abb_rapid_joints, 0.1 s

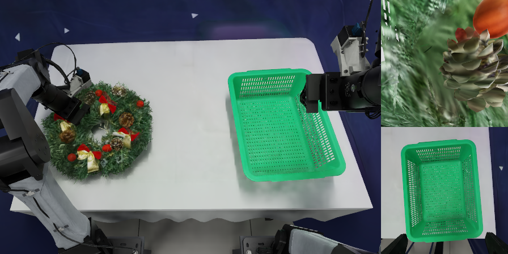R joints -13 78 97 -84 -7 -11, 278 -272 307, 44 2 -90, 0 -100 -2, 92. L joints 22 120 88 -51 10 53, 400 360 39, 17 -12 -98, -52 -85 1, 92. Camera -4 3 747, 44 0 -90, 0 -100 0
T_ROB_R: MoveAbsJ [-12.8,77.8,96.8,-83.7,-6.6,-11.2], vmax, fine, tool0;
T_ROB_R: g_MoveTo 92.2;
T_ROB_L: MoveAbsJ [22.1,120.0,87.7,-50.8,10.2,53.1], vmax, fine, tool0;
T_ROB_L: g_MoveTo 92.2;

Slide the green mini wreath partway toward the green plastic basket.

T_ROB_L: MoveAbsJ [22.3,120.2,87.8,-51.0,10.6,53.1], vmax, fine, tool0;
T_ROB_L: g_MoveTo 86.1;
